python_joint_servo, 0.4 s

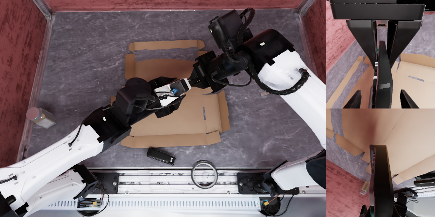R joints 32 96 92 -63 -24 94, 290 -42 218, 7 52 -85, -82 -45 -35, 15. L joints -46 71 43 4 5 24, 268 6 215, 57 -71 -41, -82 -46 -34, 52. Camera 19 38 786, 31 1 -95, 0 -100 -2
right.servo_j([0.562, 1.684, 1.604, -1.101, -0.427, 1.634])
right.gripper.move(0.015)
left.servo_j([-0.806, 1.247, 0.758, 0.065, 0.091, 0.422])
left.gripper.move(0.052)

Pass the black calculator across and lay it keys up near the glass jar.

right.servo_j([0.562, 1.684, 1.605, -1.102, -0.423, 1.634])
right.gripper.move(0.000)
left.servo_j([-0.813, 1.266, 0.767, 0.071, 0.074, 0.397])
left.gripper.move(0.000)
